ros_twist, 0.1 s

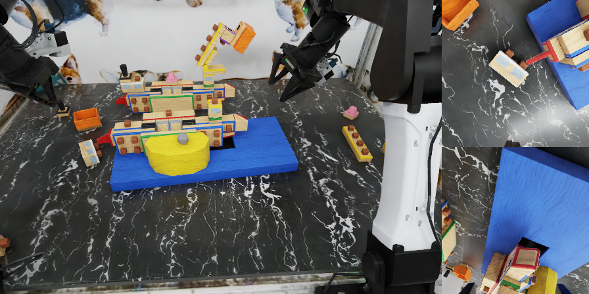R 432 -207 156, 14 48 -87, -90 -31 -31, 55. L 345 279 196, 27 -17 -95, -41 -91 5, 0. Camera -158 -35 505, 74 -4 -67, -6 -100 0

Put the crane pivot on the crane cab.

right_twist: {linear: {x: -0.007, y: -0.130, z: -0.020}, angular: {x: -0.23, y: -0.30, z: 0.31}}
right_gripper: {position: 0.056}
left_twist: {linear: {x: 0.000, y: 0.000, z: 0.000}, angular: {x: 0.00, y: 0.00, z: 0.00}}
left_gripper: {position: 0.000}
